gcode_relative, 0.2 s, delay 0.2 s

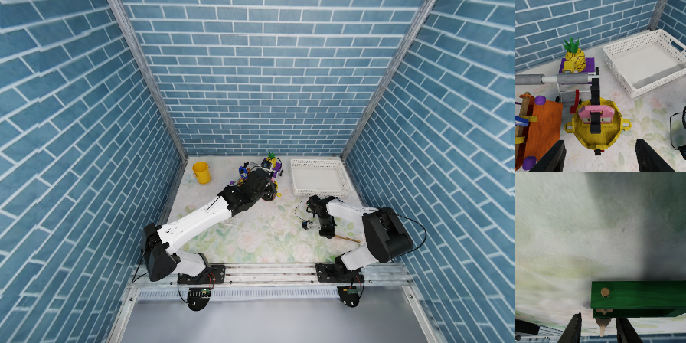R 172 -301 23, -13 -38 -92, 96 -28 -2, 33. L 299 24 280, 75 -39 -54, -45 -89 1, 65. Camera -138 74 864, 65 -1 -76, -1 -100 1

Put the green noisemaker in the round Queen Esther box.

T1 G91 G1 X0.1 Y0.4 Z-0.1
T2 G91 G1 X-5.0 Y1.8 Z2.9 A-0.1 B0.2 C-0.2 S64.7
